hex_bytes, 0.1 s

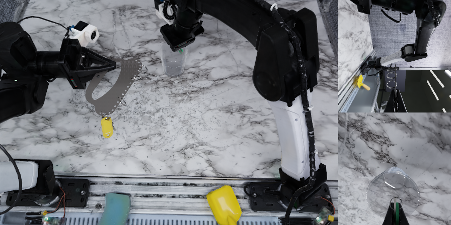R 19 594 534, -16 97 20, 83 2 56, 4. L -131 460 361, 100 -1 -2, -1 -100 -3, 2. Camera 707, 0 88 47, 100 1 0

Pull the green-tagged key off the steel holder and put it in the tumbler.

80C7ED8777FC7C87E8FFF800800800800800800FFF
